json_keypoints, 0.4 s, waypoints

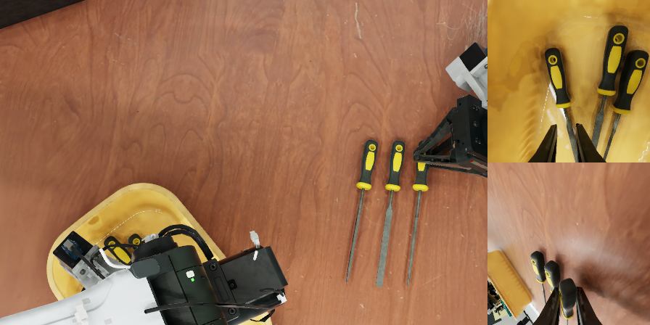R 402 -172 24, -14 61 -78, 5 -78 -62, 17. L 161 116 36, -1 27 -96, 88 -46 -14, 19. Camera 144 0 756, 28 5 -96, 18 -98 0
{"right": {"points": [418.9, -244.6, 117.3, 401.1, -157.1, 35.0, 403.0, -186.0, 12.2]}, "left": {"points": [162.5, 83.6, 151.3, 178.3, 107.0, 33.1, 143.8, 125.2, 38.6]}}

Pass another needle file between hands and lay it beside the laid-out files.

{"right": {"points": [417.7, -244.6, 108.2, 399.0, -163.7, 21.0, 399.6, -179.4, 8.6]}, "left": {"points": [163.9, 82.2, 140.1, 177.8, 109.7, 22.4, 142.7, 128.0, 29.4]}}
